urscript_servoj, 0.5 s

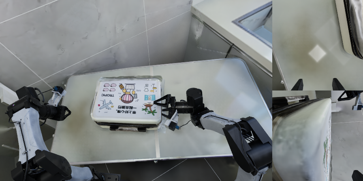R joints 26 113 56 37 -59 -101, 349 22 134, 6 98 -18, 13 17 98, 91. L joints 38 90 87 -73 16 46, 284 473 203, 36 -7 -93, -18 -98 1, 43. Camera 18 -3 874, 50 17 -85, 9 -99 -14
servoj([0.4541, 1.9726, 0.9810, 0.6385, -1.0277, -1.7549]) # right
rq_move(9) # right
servoj([0.6680, 1.5642, 1.5157, -1.2734, 0.2879, 0.8067]) # left
rq_move(139) # left

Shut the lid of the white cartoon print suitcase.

servoj([0.3725, 1.7995, 0.8178, 0.5510, -0.9636, -1.8634]) # right
rq_move(0) # right
rq_move(137) # left
